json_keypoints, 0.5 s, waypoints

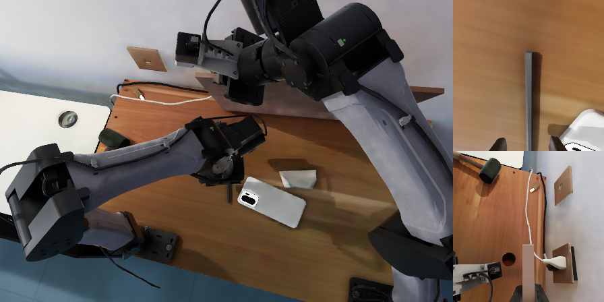R 313 124 310, 17 70 -70, 95 6 30, 9. L 197 116 45, 0 0 -100, 25 -97 0, 36. Camera 54 7 712, 30 17 -94, 22 -97 -11
{"right": {"points": [291.6, 40.9, 393.3, 298.8, 123.4, 305.3, 326.3, 125.1, 313.9]}, "left": {"points": [197.5, 116.6, 164.6, 204.4, 89.2, 44.7, 190.3, 143.0, 44.5]}}

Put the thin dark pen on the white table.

{"right": {"points": [291.2, 40.2, 394.1, 300.3, 122.8, 306.6, 324.6, 124.2, 314.2]}, "left": {"points": [197.1, 115.2, 129.9, 203.5, 87.5, 10.1, 189.4, 141.6, 9.8]}}
